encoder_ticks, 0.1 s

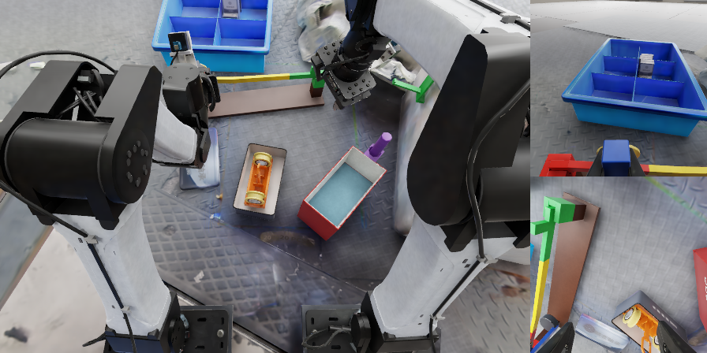R joints 3 115 94 -55 -5 64, 437 -129 198, 22 11 -97, -85 -47 -25, 66. L joints -5 121 48 61 -12 -3, 518 157 182, 97 13 -22, 13 -99 0, 16. Camera 56 4 659, 39 0 -92, -1 -100 0
2077,3360,3115,1419,1986,2776,66,1989,3430,2589,2737,1908,2011,16

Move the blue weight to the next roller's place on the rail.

2077,3360,3115,1419,1986,2776,66,1993,3400,2584,2748,1917,2015,0
